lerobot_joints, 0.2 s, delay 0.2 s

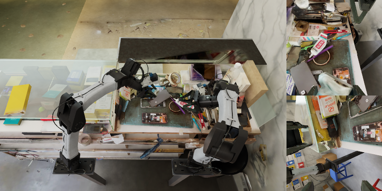R joints -20 82 71 -84 -58 -6, 257 -250 242, 24 81 -53, -16 -51 -85, 61. L joints -40 115 105 -38 43 37, 323 -106 239, -6 -83 -55, -100 7 1, 46. Camera -173 -45 938, 56 0 -83, 1 -100 1
{"right_j1.pos": -19.7, "right_j2.pos": 82.3, "right_j3.pos": 70.8, "right_j4.pos": -83.7, "right_j5.pos": -58.0, "right_j6.pos": -5.5, "right_grip.pos": 67, "left_j1.pos": -39.9, "left_j2.pos": 115.2, "left_j3.pos": 104.7, "left_j4.pos": -38.1, "left_j5.pos": 42.7, "left_j6.pos": 37.0, "left_grip.pos": 50}

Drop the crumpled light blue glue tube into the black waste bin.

{"right_j1.pos": -12.8, "right_j2.pos": 83.8, "right_j3.pos": 71.6, "right_j4.pos": -77.0, "right_j5.pos": -63.4, "right_j6.pos": 1.5, "right_grip.pos": 72, "left_j1.pos": -43.1, "left_j2.pos": 120.4, "left_j3.pos": 109.9, "left_j4.pos": -37.9, "left_j5.pos": 46.2, "left_j6.pos": 38.1, "left_grip.pos": 19}
